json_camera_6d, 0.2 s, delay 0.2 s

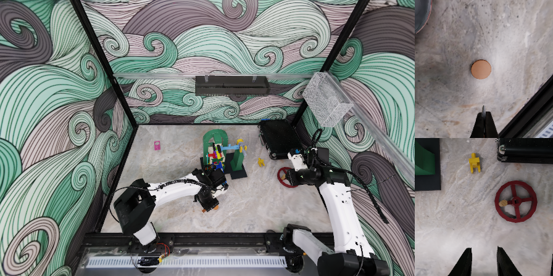R 376 173 766, -7 22 97, 99 -11 9, 29. L 9 322 804, 16 70 70, 56 52 -64, 4. Camera 887, 0 -64 -76
{"right": {"position": [0.376, 0.173, 0.766], "rotation": [-0.124, -0.970, 0.210, 0.990, -0.107, 0.091], "gripper": 0.029}, "left": {"position": [0.009, 0.322, 0.804], "rotation": [0.814, -0.492, 0.307, 0.559, 0.522, -0.644], "gripper": 0.004}}

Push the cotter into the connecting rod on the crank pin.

{"right": {"position": [0.346, 0.166, 0.741], "rotation": [-0.119, -0.979, 0.165, 0.987, -0.099, 0.125], "gripper": 0.030}, "left": {"position": [0.019, 0.306, 0.801], "rotation": [0.604, -0.690, 0.399, 0.724, 0.266, -0.636], "gripper": 0.000}}
